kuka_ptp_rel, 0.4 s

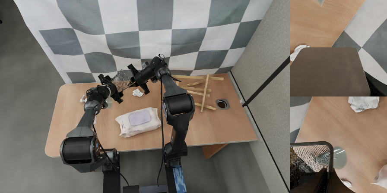R joints 8 102 -74 44 63 38, 347 31 165, 11 64 -76, -71 -49 -51, 2. L joints -3 74 -44 -26 23 -100, 341 111 167, 67 -20 -71, 68 56 48, 74. Camera -186 -31 913, 52 -1 -85, -6 -100 -3

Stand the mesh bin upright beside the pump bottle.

R: PTP_REL {A1 0.01, A2 -0.03, A3 0.07, A4 0.01, A5 -0.02, A6 -0.03}
R: GRIP(0.0)
L: PTP_REL {A1 -0.11, A2 -0.04, A3 -0.06, A4 0.26, A5 -0.31, A6 -0.21}
L: GRIP(99.5)
